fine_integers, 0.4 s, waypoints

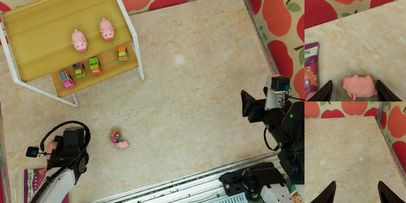R 280 -346 182, 81 -13 -57, -15 -99 1, 70. L 293 367 21, 32 72 -61, 90 -43 -4, 70. Camera 235 -2 769, 18 -5 -98, -27 -96 0
27965,-34568,18212,27122,-1957,14110,6967,29310,36655,2101,-20873,-12829,-9884,7017

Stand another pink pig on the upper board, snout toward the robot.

27972,-34591,18203,27116,-1953,14111,6957,30132,36492,1933,-21158,-13134,-10069,7062
